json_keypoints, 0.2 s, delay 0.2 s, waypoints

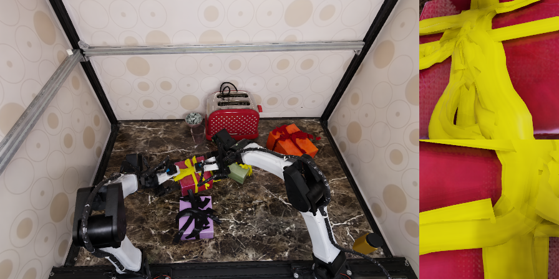R 389 62 62, 16 49 -86, 91 27 33, 71. L 340 208 76, 37 -75 -55, -93 -28 -24, 71. Camera -121 77 877, 64 -2 -77, -3 -100 0
{"right": {"points": [369.9, 3.8, 164.8, 348.2, 49.9, 47.0, 430.8, 74.7, 76.8]}, "left": {"points": [296.1, 298.4, 142.2, 298.0, 195.4, 65.7, 382.2, 220.9, 87.2]}}

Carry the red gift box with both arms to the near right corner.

{"right": {"points": [360.6, 11.9, 181.9, 337.5, 65.0, 67.5, 418.2, 91.0, 99.0]}, "left": {"points": [294.7, 296.1, 149.3, 297.9, 193.2, 73.0, 380.9, 217.4, 96.5]}}
